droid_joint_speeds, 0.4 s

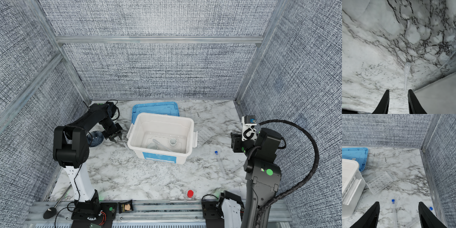R joints -23 41 61 -51 -18 -14, 232 -347 306, 86 -4 -51, -2 -100 4, 54. L joints -4 114 89 -71 9 -42, 348 251 75, -10 -14 -98, 62 -78 5, 28. Camera -131 -53 877, 64 -1 -77, -1 -100 0

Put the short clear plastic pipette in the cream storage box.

[0.00, 0.00, 0.00, 0.00, 0.00, 0.00, 0.41, -0.04, 0.05, -0.11, 0.15, 0.01, -0.05, 0.69]
